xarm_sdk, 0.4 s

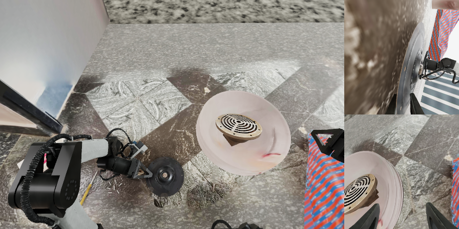R 258 -432 288, 74 1 -67, -26 -92 -30, 62. L 216 82 20, -22 -88 -42, -7 -42 90, 17. Camera 96 -11 698, 51 -1 -86, -1 -100 0
right.set_servo_cartesian([257.9, -431.7, 287.7, -155.7, -42.9, -32.7])
right.set_gripper_position(561)
left.set_servo_cartesian([216.5, 81.9, 19.7, 115.2, 2.0, -13.1])
left.set_gripper_position(150)

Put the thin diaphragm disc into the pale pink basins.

right.set_servo_cartesian([255.3, -442.2, 273.8, -157.0, -42.6, -29.3])
left.set_servo_cartesian([225.0, 82.1, 48.4, 113.7, 0.9, -13.3])
left.set_gripper_position(0)
